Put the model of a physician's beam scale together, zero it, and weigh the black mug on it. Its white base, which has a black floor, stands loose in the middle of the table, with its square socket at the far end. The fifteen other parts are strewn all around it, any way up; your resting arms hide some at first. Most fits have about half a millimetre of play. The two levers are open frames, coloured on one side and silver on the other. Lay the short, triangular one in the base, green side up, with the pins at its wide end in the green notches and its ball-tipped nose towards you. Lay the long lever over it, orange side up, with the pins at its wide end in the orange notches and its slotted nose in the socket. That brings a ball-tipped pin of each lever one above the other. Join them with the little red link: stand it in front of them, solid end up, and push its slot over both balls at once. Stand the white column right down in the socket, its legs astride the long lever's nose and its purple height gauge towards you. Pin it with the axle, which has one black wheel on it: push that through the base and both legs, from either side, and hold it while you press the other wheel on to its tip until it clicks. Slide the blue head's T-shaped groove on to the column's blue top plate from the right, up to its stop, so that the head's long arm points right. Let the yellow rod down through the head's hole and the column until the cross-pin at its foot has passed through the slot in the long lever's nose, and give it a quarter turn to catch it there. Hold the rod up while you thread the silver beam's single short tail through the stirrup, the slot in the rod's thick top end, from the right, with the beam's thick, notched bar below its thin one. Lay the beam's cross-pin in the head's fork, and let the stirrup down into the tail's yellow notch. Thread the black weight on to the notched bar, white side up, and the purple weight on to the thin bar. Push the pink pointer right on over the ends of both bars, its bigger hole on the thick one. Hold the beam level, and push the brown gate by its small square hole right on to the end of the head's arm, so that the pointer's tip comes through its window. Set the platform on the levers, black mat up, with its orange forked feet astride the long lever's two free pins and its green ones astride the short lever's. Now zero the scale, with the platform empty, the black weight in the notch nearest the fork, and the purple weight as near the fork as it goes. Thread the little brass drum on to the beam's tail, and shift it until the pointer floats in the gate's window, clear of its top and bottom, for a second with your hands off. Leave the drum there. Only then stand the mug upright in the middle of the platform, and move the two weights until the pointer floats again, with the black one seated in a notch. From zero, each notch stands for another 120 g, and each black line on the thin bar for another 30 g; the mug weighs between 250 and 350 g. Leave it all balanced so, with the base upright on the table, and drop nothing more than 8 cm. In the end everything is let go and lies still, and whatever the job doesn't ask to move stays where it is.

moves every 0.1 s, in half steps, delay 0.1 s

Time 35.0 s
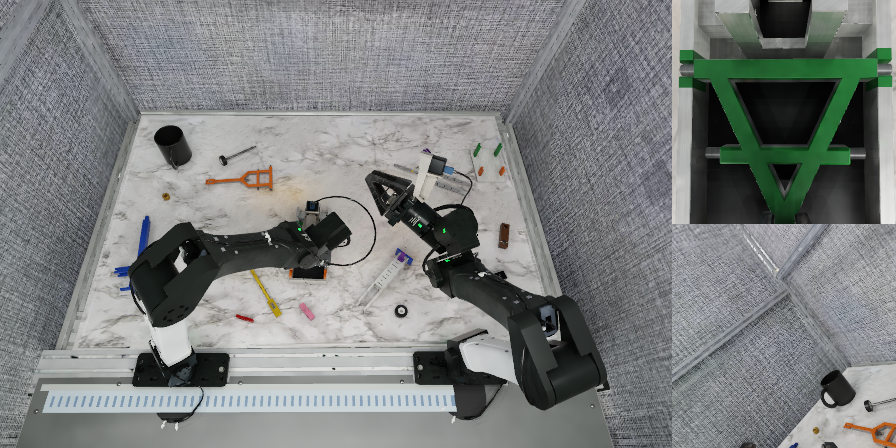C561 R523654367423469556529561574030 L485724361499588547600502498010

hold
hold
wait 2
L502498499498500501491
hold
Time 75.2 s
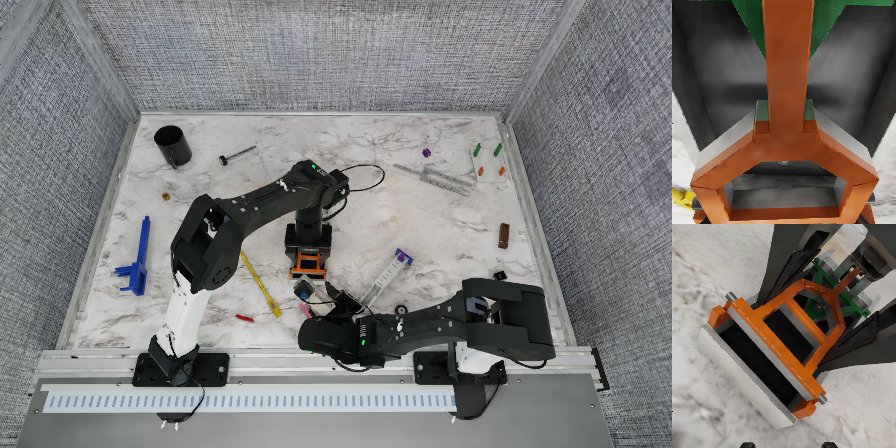C561 R496711330464552578569459559030 L484717348496595468600504499053

L506440477511504495490
L502456482507504496490
L496472486
L491478489
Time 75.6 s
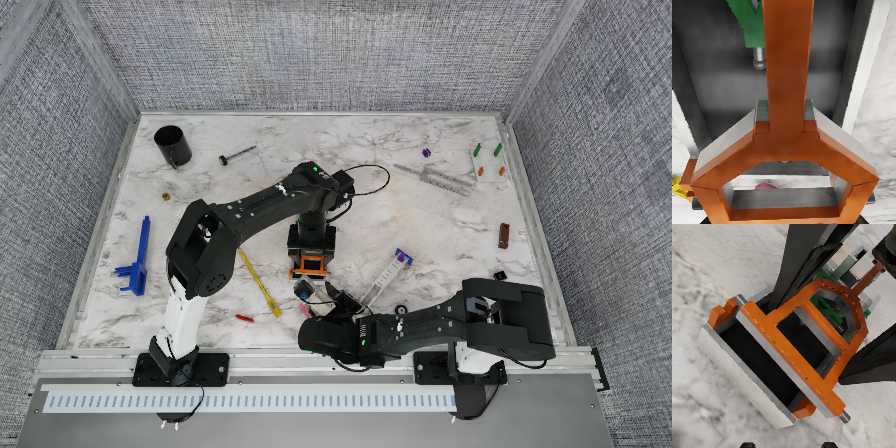C561 R496711330464552578569459559030 L487713346497596472600502498053

L491474489
L492470491
L492468491
L489468490
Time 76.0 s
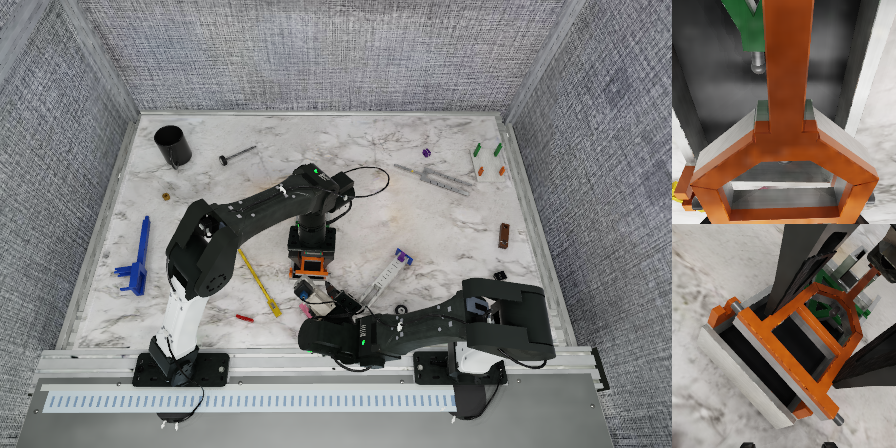C561 R496711330464552578569459559030 L487714346498596472600502498053

L489466490
L489468490
L489476490
L493488493
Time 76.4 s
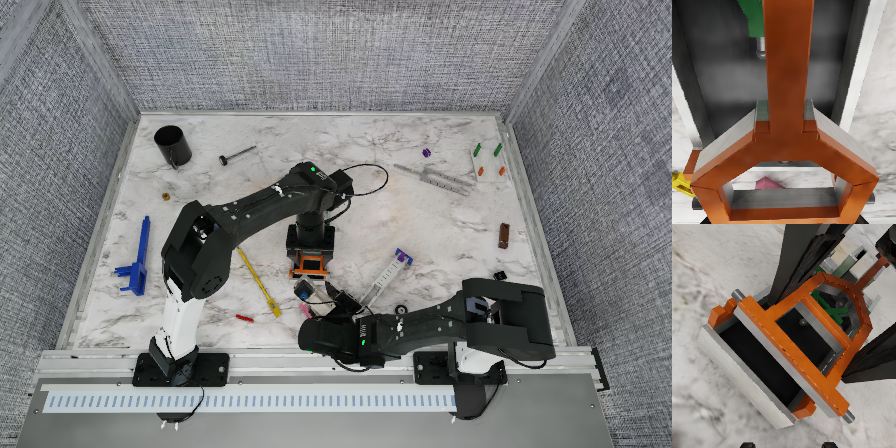C561 R496711330464552578569459559030 L486711345499596473600501498053

L498498497
hold
hold
L502502503
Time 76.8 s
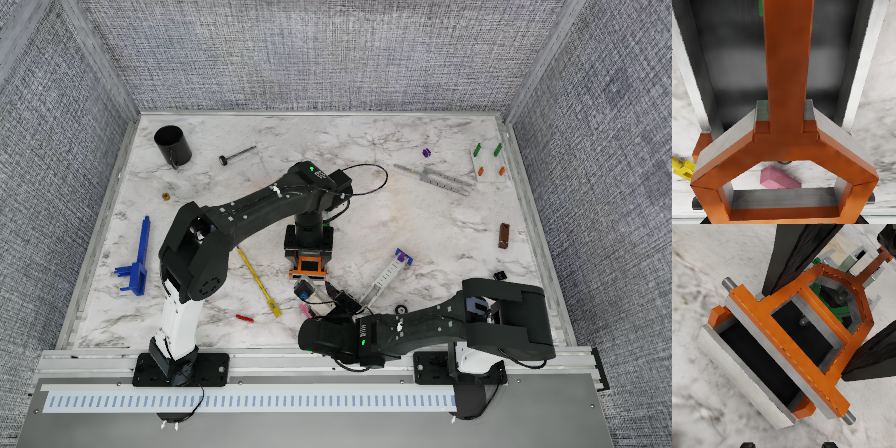C561 R496711330464552578569459559030 L485710344498596472600502498053

L502502503
L502502503
L502502503
L502502503
L502502503
L502502503
L502502503
L501502502
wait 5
L498506504497500502490
L497508507
L493512507495500503490
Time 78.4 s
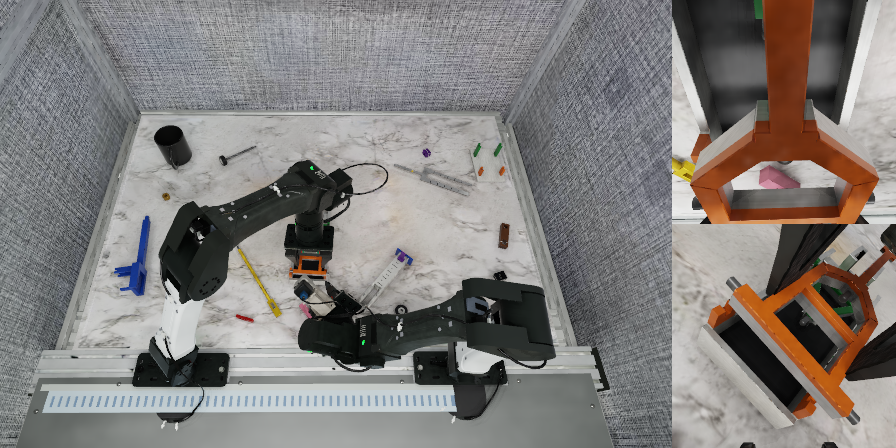C561 R496711330464552578569459559030 L486710344498596473600501497053

L489514505492500503490
L487514506492500503490
L485512510492498503490
L485512510492498503490
